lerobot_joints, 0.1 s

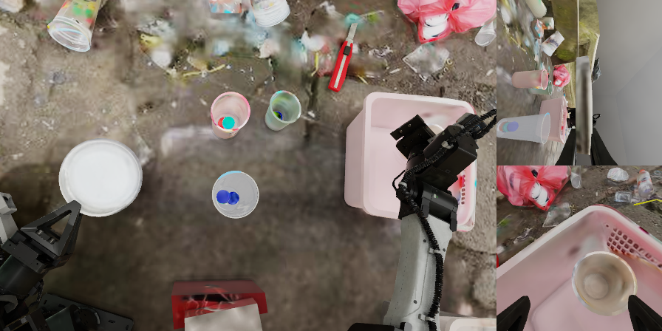R joints -5 128 114 -24 17 14, 615 -329 178, 73 -35 -58, -44 -90 -2, 93. L joints 49 28 20 8 64 -91, 236 270 262, 96 -27 0, 1 1 100, 14. Camera 279 99 856, 20 -11 -98, 32 -93 17
{"right_j1.pos": -4.9, "right_j2.pos": 127.8, "right_j3.pos": 114.3, "right_j4.pos": -24.0, "right_j5.pos": 16.6, "right_j6.pos": 13.8, "right_grip.pos": 99, "left_j1.pos": 48.7, "left_j2.pos": 28.0, "left_j3.pos": 20.1, "left_j4.pos": 7.7, "left_j5.pos": 64.5, "left_j6.pos": -90.5, "left_grip.pos": 14}

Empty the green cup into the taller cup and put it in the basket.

{"right_j1.pos": -2.1, "right_j2.pos": 121.1, "right_j3.pos": 108.1, "right_j4.pos": -19.3, "right_j5.pos": 7.5, "right_j6.pos": 6.2, "right_grip.pos": 100, "left_j1.pos": 48.7, "left_j2.pos": 28.0, "left_j3.pos": 20.1, "left_j4.pos": 7.7, "left_j5.pos": 64.5, "left_j6.pos": -90.5, "left_grip.pos": 13}
